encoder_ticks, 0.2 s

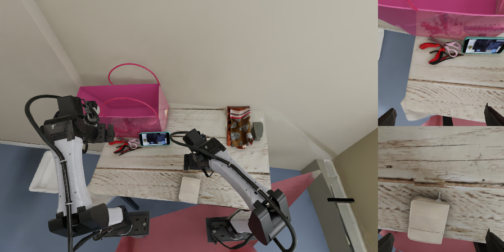R joints 32 80 68 -67 5 36, 224 -79 148, 21 7 -98, 3 -100 -6, 92. L joints 13 78 99 -85 7 11, 271 306 300, 46 3 -89, 10 -99 1, 92. Camera -108 -47 944, 56 2 -83, 4 -100 0
2415,2953,2826,1282,2100,2455,92,2193,2938,3180,1080,2122,2170,92

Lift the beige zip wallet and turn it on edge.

2551,2965,2737,1340,2158,2669,92,2193,2938,3180,1080,2122,2170,92
